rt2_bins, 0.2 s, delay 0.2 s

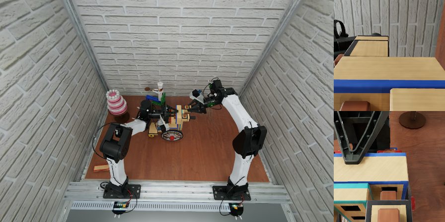R 402 -70 262, 2 87 -50, 100 -2 0, 31. L 372 9 235, -1 -100 2, 0 -2 -100, 63. Camera -115 67 889, 62 0 -79, 1 -100 1

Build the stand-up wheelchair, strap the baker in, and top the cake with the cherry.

0 128 128 128 128 128 128 255 128 128 128 128 128 128 194
